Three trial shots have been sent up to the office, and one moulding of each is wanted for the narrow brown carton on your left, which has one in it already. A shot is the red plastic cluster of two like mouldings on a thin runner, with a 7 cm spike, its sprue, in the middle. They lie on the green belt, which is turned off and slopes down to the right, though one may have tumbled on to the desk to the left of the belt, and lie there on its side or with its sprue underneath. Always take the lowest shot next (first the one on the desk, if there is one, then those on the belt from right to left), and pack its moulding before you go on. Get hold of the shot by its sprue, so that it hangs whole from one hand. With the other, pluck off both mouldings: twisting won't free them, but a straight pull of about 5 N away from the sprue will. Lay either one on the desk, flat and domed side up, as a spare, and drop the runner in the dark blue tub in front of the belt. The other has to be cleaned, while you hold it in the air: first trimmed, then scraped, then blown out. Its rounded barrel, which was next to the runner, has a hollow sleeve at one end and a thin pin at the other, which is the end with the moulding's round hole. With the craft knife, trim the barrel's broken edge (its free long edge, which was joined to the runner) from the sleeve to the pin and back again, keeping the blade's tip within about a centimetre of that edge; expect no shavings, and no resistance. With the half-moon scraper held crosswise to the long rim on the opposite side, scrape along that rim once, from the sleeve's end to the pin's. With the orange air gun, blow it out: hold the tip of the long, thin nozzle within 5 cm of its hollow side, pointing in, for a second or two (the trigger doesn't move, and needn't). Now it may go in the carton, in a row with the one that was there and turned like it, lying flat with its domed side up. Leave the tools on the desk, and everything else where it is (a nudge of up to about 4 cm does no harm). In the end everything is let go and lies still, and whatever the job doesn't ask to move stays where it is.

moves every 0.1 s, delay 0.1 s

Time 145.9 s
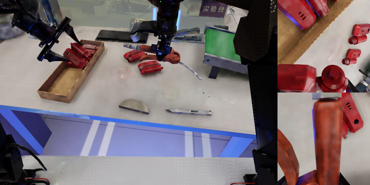C547 R517594376495599511520490598053 L438596387554582518560447560068

R502540483492475497490 L476523493473473497490
R504554488494485499490 L477523492473474498490
R504553493496493501490 L481520492477478498490
R502545498499497502490 L486516492482483499490
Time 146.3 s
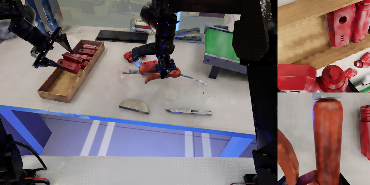C547 R519610370499600502492498600053 L430604386552585509535469589068

R500533498 L493509494489490500490
R499525496 L497504495494495500490
R499513495497500501490 L499500496497498500490
R500506494496500501490 L499500496
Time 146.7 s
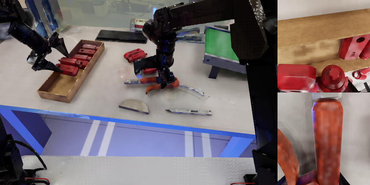C547 R519621371498600504490496599053 L427607385552585505525479595068

R501503493496500501490 L499500496
R501502493496500501490 L499500497
R501502493496500501490 L499500498
R501502493496500501490
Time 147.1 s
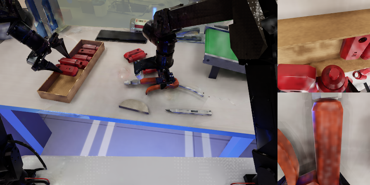C547 R519622372498600504491496599053 L427607385552585504524481595068

R501502493497500500490
R501502495
R500500497
hold
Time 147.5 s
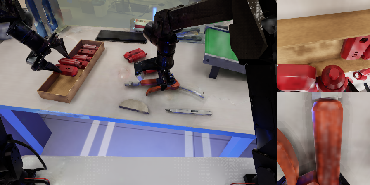C547 R520622370497600501491498600053 L427607384552586504524481595068

hold
hold
hold
R500500500500500500526 L501508503497500501490
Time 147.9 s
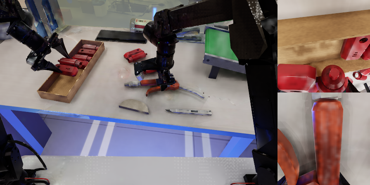C547 R519622370497600501491499600053 L427607384551586504524481595068

R500500500500500500526 L502515506494500502490
R501486500500500500521 L502521505492500502490
R501471501 L503521503492500502490
R507453509501504506500 L502516501494499501490
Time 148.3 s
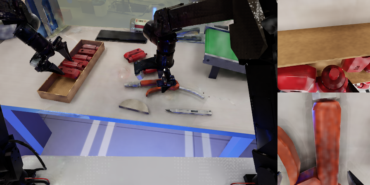C547 R519619370497600501491499600077 L427612387550587498524488596068

R514445517502507511500 L501512500497500501490
R526441525503511516494 L501506500
R531441527504513519494 L501503500
R537442525505513521491
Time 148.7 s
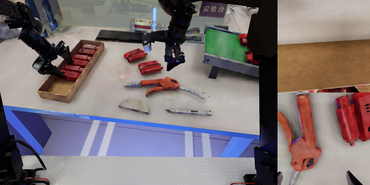C547 R525599378482598507502494600074 L428616387549587495524493597068

R540443524505513522494
R545448521506513522491 L501501500500500500514
R548452519507513522493 L501501500500500500510
R554458518508513522489 L500491499502500499509
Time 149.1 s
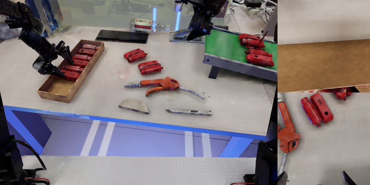C547 R542578387459589520524489596063 L428616387549587495524492597072

R558463519509513523492 L500480498505500499500
R563475517508513523490 L497465491512500497500
R565483515509513523493 L494456484517500495500
R567496513509513521490 L493462484516500496500
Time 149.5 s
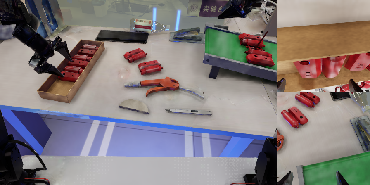C547 R567565393442572539546489588050 L427608384550587502523484596077

R569507511508513520493 L495472488514501497500
R568517507507512520491 L499486494508502498500
R567521503508512519494 L500493499504501498500
R563527496508511518492 L501498501
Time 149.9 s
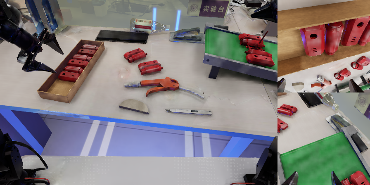C547 R594569395436552556564496576039 L425600379553584513522471593077

R560529492508511517495 L501498501
R545525491507508513495 L500498501
R532519492506506510500 L500497501
R513507497505502505500 L500498501
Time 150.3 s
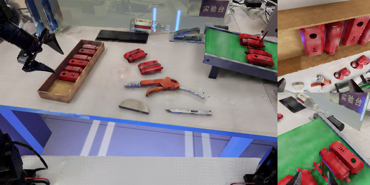C547 R615580391437537569575504566031 L425600379553583513522471593077

R505502500503501503500 L501498501
hold
hold
R499498500
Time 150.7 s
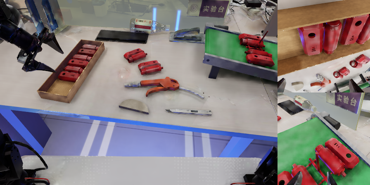C547 R617581390438533571576504565031 L425600379554583514522470593077

hold
hold
hold
hold
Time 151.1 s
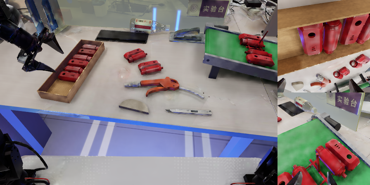C547 R617581390437532571576505565031 L425600379554583514522470593077

hold
R495511505499500500500
R491522509498500500500
R486528515
R485529519497501498500
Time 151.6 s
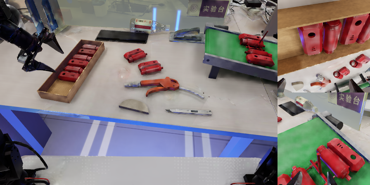C547 R614586392436531570575507566031 L425599379554583514522470593077

R488521518498501498500
R492513515
R499508508
R502507504498502498500
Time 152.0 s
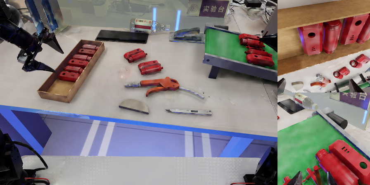C547 R609591398436532570575507566031 L425599379554583514522470593077

R503506501498502498470
R503506501498501499470
R503504501499501499484
R502504501
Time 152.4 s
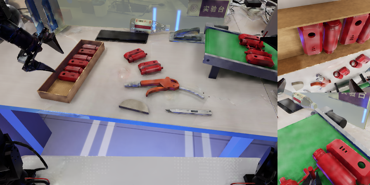C547 R609592398436533570575507565004 L425599379554583514522470593077

R502504500
R501503500
R501503500
R501503500
R501503500
R501503500
R501503500
R501503500
R501502500
R501502500
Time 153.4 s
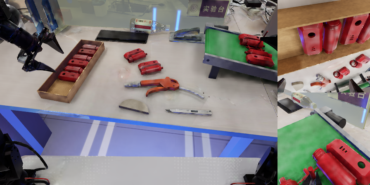C547 R609592399437533570576507565004 L425599379554583514522470593077

R501502500
R501502500
R501502500
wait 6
R502487498
R503473496
R491459496500498498497
R475446498502495497497
R446449504504491494497
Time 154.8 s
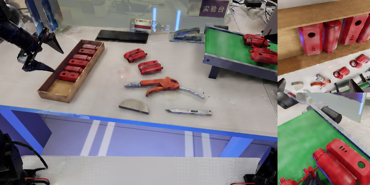C547 R610588398440541569578508562004 L425599379554583514522470593077

R426462507503490492497
R417474506503491492497
R419476503505492492497
R422476498507494492497 L512497502
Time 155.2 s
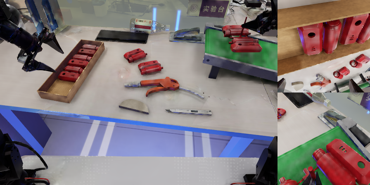C547 R585580400441552562572499570004 L425599379554583514522470593077

R421476494508495493497 L524493505498500501500
R420477489509496495497 L544486507497500501500
R421478485510496497497 L555483506495498502500
R424480478511497500497 L563480501495497501500
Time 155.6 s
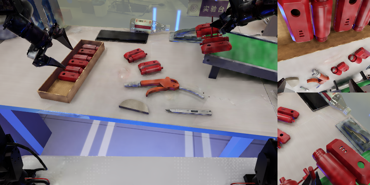C547 R556578397447559561568486572004 L437596381554583512524471593077

R425481473512498502497 L563480498495496501500
R428483466513499505497 L561480494495495500500
R431484462514500508497 L560480491496495500500
R437488455513500511497 L559478486496495499500
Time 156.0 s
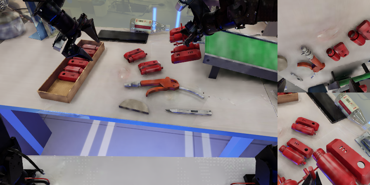C547 R530578386450555567567476570004 L463587379554584508523476594077

R440490450512500514497 L559477484497495499500
R449493444511500517497 L556477479496494498505
R456496441510500520497 L554478476496494498505
R470495452507500519497 L541482480497495498500
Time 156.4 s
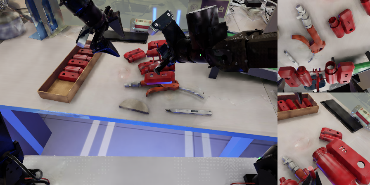C547 R510583365448543574571474566004 L486578371556583506520480596079

R479492463505499517497 L529487485498496498500
R487486481504498513497 L512494495499496500500
R489484491503497509497 L504498501
R491484497503497507497 L499501503
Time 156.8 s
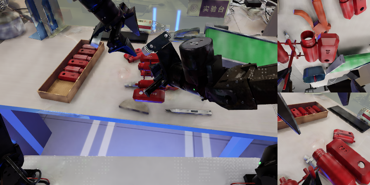C547 R506585354446534577575479562004 L496573364557582505517482597081

R491485496502496506497 L498502503
R490486496502495506497 L499502503
R490487496502495506497 L499502502
R492489497502495505497 L499502502
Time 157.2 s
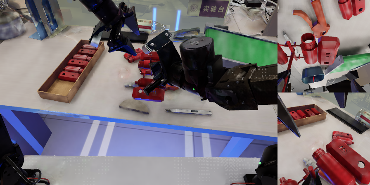C547 R505584354446532577576480562004 L496573365557582506516482597081

R495492498501497503497
R497496499
hold
hold
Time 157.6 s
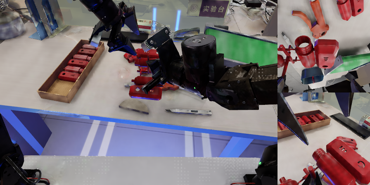C547 R503581353442530576575481564004 L496573365557582507515482597081

hold
L507511502500500500500
L515522504501501499500
L519526504
L519523505
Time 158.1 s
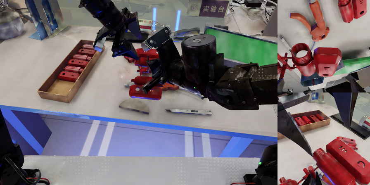C547 R503581353442529576575481564004 L499579366557582506516482597081

L516517505
L513514504
L507507502
L503502500
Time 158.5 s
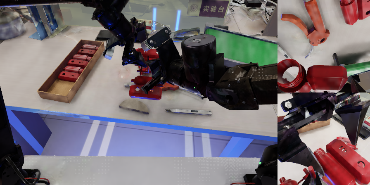C547 R503581353442529576575481564004 L504586367557582507516481597081

hold
hold
L501499500500500500460
L501498500500500500460
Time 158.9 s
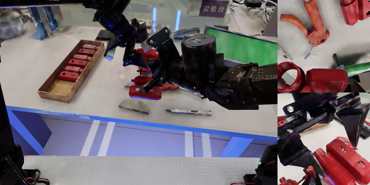C547 R503581353442529576575481564004 L504587367557582506516481597075

L500498501501500500460
L500499501501500500460
L500499501501500500460
hold
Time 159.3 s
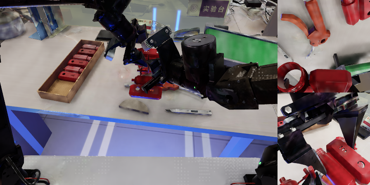C547 R504581354443529576575481563004 L504587367557582506516482597069

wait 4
L502496510
L503494520
R499502498 L500497527499496499490
R497503495498497500497 L494500533499492499490
R502501501 L481515524493482500490
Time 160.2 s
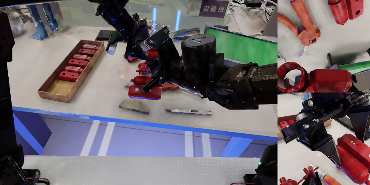C547 R502581353440529575573482566004 L505585375557582509513480597069

R505499504501503500497 L472528515488474500490
R505499504501503500497 L465534513486467499490
R503498503 L463529514487465497490
R502497502 L461528512488464496490
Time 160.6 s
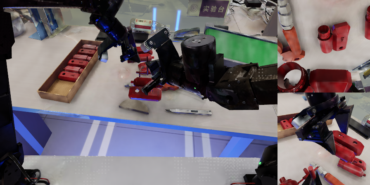C547 R503582353441530575574482565004 L494595382552584517480492598069

R501498501 L460530508488464496490
L462531505489465496490
L465531503490467495490
L478530501494478496490
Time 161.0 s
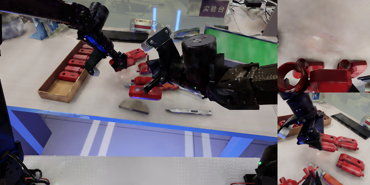C547 R503581353441530575574482565004 L480607385544586528440505580069

L490529500497489497490
L500524500498497498490
L501523498
L501514497
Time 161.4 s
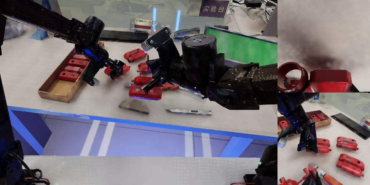C547 R503581353441529576574482565004 L476616386541585532429508570069

L501508496
L501504496
L501504495
L500504495
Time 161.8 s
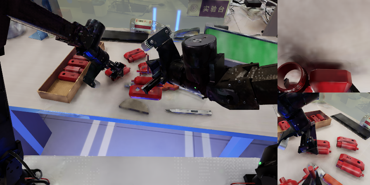C547 R503581353441529576574482565004 L476618387541585533429508569069

L500504495
L501504496
L501503496
L500503497
L499502498
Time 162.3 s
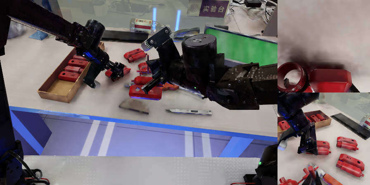C547 R503581353441529576574482565004 L476618386542585532429509569069

L500502498
L500502498
L499502498
L499502498
L499502498
L499501499
L499501499
L499501499
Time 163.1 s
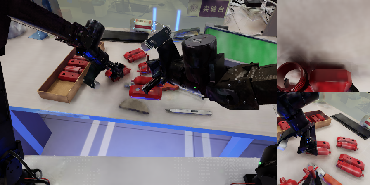C547 R503581353441529576574482565004 L476618386542585531429510569069

hold
hold
L499501500500499500514
L499501500500499500512
